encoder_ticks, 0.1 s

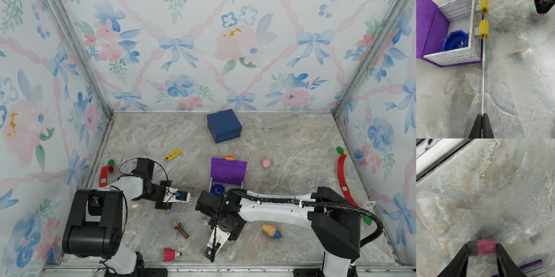R joints 66 108 73 -51 1 -82, 143 20 32, 3 7 -100, 52 85 7, 32. L joints -3 90 40 -28 46 99, 258 170 40, 11 -73 -68, -94 15 -31, 3. Camera -119 70 881, 62 0 -78, 0 -100 0
2803,3272,2875,1472,2055,1112,32,2016,3068,2503,1734,2573,3173,3

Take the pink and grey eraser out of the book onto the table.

2804,3286,2860,1490,2056,1122,27,2016,3068,2503,1734,2573,3173,0
